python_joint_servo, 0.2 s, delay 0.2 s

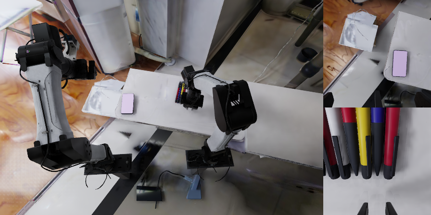R joints 14 93 53 -51 0 29, 249 -170 31, -2 0 -100, -27 -96 1, 21. L joints 12 77 97 -83 7 11, 280 269 304, 47 -2 -88, -1 -100 2, 95. Camera -159 -13 841, 46 -1 -89, -5 -100 -1
right.servo_j([0.238, 1.629, 0.933, -0.898, -0.001, 0.509])
right.gripper.move(0.021)
left.servo_j([0.212, 1.343, 1.696, -1.445, 0.119, 0.184])
left.gripper.move(0.095)

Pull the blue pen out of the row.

right.servo_j([0.204, 1.689, 0.937, -0.831, -0.001, 0.469])
right.gripper.move(0.011)
